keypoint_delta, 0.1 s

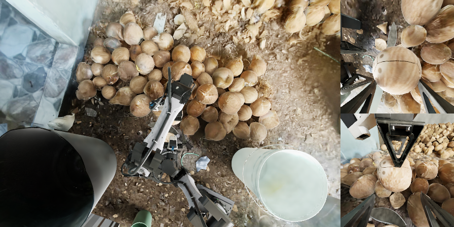R 18 816 -12, 5 19 98, 100 -1 -5, 91. L 21 774 89, -5 99 -15, 0 15 99, 82. Camera 1045, 0 100 10, 100 0 0

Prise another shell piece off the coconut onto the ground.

R498503499497500501506500500 L499502500501498483501501514
